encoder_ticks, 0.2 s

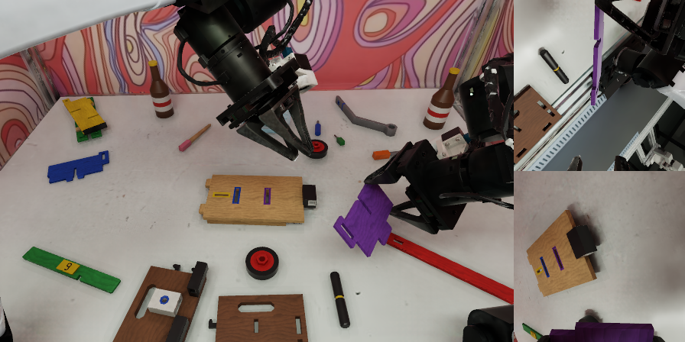R joints 7 46 35 -43 -23 52, 215 -211 129, 49 46 -74, -43 -61 -66, 57. L joints -48 113 116 -79 41 -24, 196 -74 236, -37 -59 -72, -34 -64 69, 21. Camera -127 -34 495, 74 2 -68, 0 -100 -3
2126,2570,2448,1563,1782,2643,57,1504,3330,3369,1155,2519,1772,21

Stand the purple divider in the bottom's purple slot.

2154,2538,2447,1583,1771,2676,17,1504,3330,3369,1155,2519,1772,21
